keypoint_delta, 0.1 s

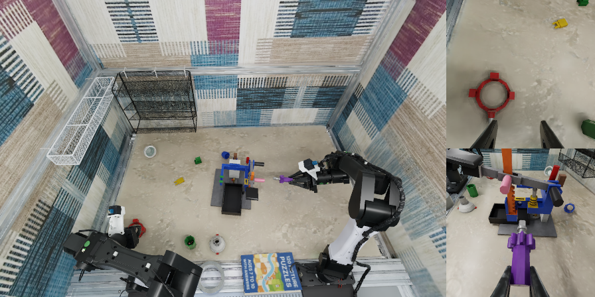R 262 764 432, -93 35 9, 11 1 99, 18. L -345 789 247, 7 76 65, 98 -17 10, 43. Camera 915, -2 79 62, 100 2 0

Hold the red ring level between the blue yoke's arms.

R500500500502500517498500482 L486511497475510497483496496
